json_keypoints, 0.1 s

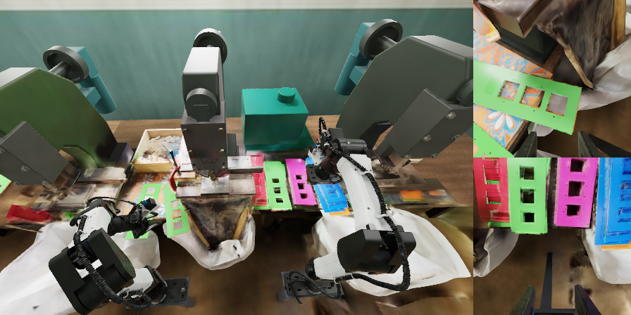R 297 -309 281, 24 0 -97, 0 -100 0, 35. L 231 309 151, 40 -61 -69, -85 -52 -3, 36. Camera -88 8 873, 66 -4 -75, -5 -100 0
{"right": {"points": [267.4, -309.1, 397.1, 296.4, -281.3, 280.7, 296.6, -336.8, 280.7]}, "left": {"points": [183.5, 381.5, 233.8, 207.3, 294.1, 150.3, 254.9, 323.3, 152.0]}}

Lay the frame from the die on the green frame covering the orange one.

{"right": {"points": [267.3, -309.0, 397.1, 296.3, -280.8, 280.7, 296.6, -337.3, 280.8]}, "left": {"points": [183.6, 355.7, 298.5, 203.0, 284.3, 199.9, 246.5, 319.8, 198.7]}}
